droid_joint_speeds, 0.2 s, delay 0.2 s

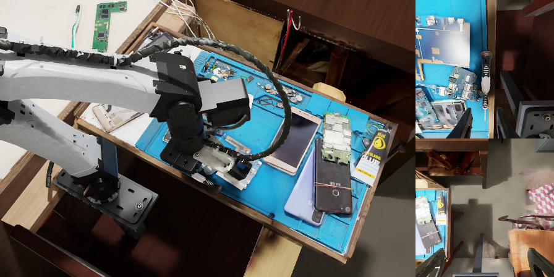R joints -13 76 98 -84 -6 -11, 271 -352 308, 49 0 -87, 0 -100 0, 93. L joints -51 70 44 -60 3 41, 115 157 69, 1 -8 -100, -100 2 -1, 30. Camera -122 -2 709, 41 23 -88, 48 -88 0

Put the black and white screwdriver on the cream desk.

[0.00, 0.00, 0.00, 0.00, 0.00, 0.00, 0.00, 0.02, -0.01, 0.01, -0.01, 0.00, 0.02, 0.66]
